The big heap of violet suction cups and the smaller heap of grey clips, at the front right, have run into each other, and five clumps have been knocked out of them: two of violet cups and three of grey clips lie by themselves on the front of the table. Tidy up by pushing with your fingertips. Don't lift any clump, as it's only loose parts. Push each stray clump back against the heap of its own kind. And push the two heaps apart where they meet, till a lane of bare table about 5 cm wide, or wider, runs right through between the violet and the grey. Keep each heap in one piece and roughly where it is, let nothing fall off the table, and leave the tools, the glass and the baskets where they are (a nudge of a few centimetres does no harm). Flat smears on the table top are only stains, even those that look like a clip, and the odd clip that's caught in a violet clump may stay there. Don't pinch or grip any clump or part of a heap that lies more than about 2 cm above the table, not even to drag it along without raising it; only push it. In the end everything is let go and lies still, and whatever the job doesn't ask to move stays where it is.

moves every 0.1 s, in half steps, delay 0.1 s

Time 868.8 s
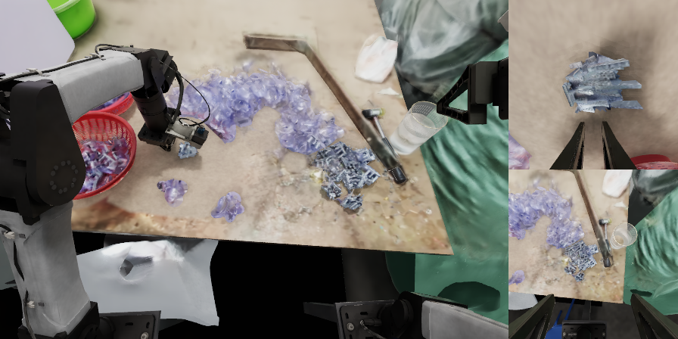C562 R582567309498587549600500505092 L449640335496600497480496402023

L503490505
L503494505
L504496503
L504496503
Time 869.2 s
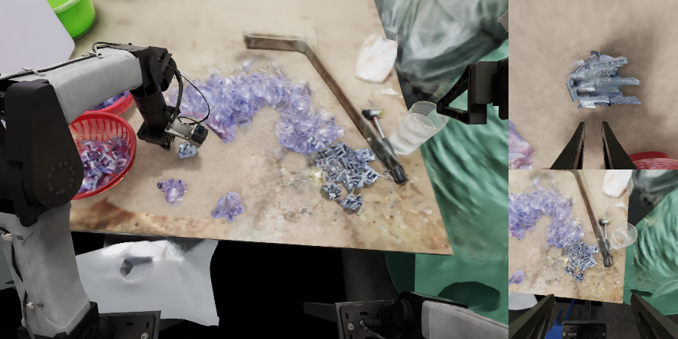C562 R582567309498587549600500505092 L449639336496600498480497402023

L504496503
L504496503
L503496505
L503496505
L503496505
L501498504
L502498502
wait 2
L515500495
L531504490
L544504483500498502500
L554508476
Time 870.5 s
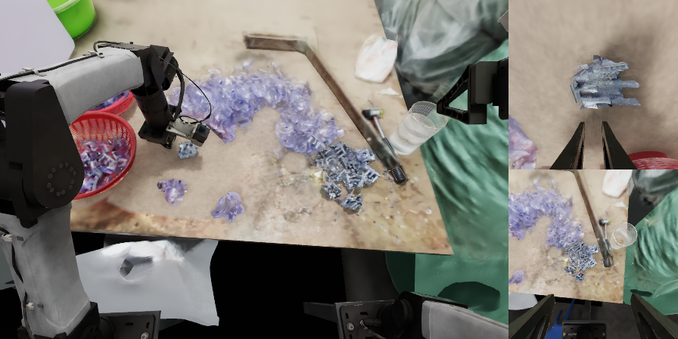C562 R582567309498587549600500505092 L454638335496600500480499402023

L563512472
L569514471
L578516469496496501500
L584516468496496501500
